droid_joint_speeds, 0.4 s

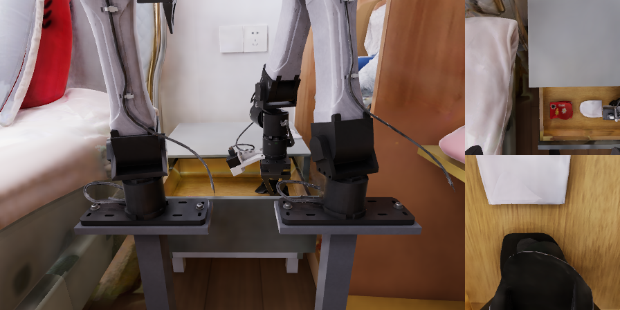R joints 19 105 40 -23 1 -71, 234 -74 261, 2 0 -100, 100 -1 2, 55. L joints 12 76 99 -85 7 12, 270 201 638, 47 -1 -88, -3 -100 0, 92. Camera -409 -1 594, 93 4 -35, 3 -100 -3

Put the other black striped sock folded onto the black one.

[-0.02, 0.04, -0.01, 0.05, 0.00, -0.02, 0.45, 0.00, 0.00, 0.00, 0.00, 0.00, 0.00, 0.00]
